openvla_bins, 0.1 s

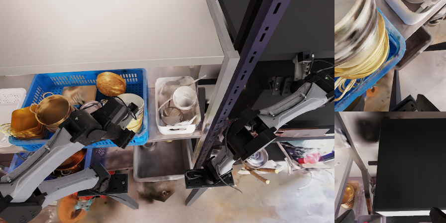R 439 -120 704, -4 -43 90, 100 -5 2, 92. L -163 82 714, 18 17 97, 80 55 -24, 65. Camera 1307, 0 -53 -85

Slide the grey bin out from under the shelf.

128 128 128 128 128 128 255 135 135 132 126 127 134 179
